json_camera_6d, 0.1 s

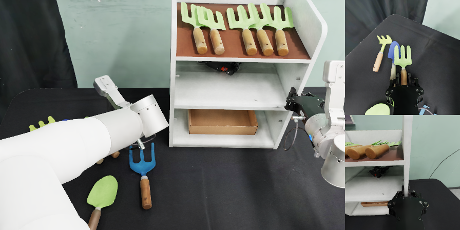R 310 -56 761, 0 -56 83, 100 2 1, 11. L -193 77 880, -56 28 78, 68 -38 63, 34. Camera 719, 3 -69 -72
{"right": {"position": [0.310, -0.056, 0.761], "rotation": [0.024, -0.829, -0.559, 1.000, 0.021, 0.012], "gripper": 0.011}, "left": {"position": [-0.193, 0.077, 0.880], "rotation": [-0.469, -0.883, -0.023, 0.682, -0.379, 0.626], "gripper": 0.034}}

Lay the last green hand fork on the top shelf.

{"right": {"position": [0.310, -0.056, 0.761], "rotation": [0.025, -0.828, -0.560, 1.000, 0.022, 0.013], "gripper": 0.000}, "left": {"position": [-0.194, 0.081, 0.885], "rotation": [-0.469, -0.883, -0.025, 0.681, -0.379, 0.627], "gripper": 0.035}}
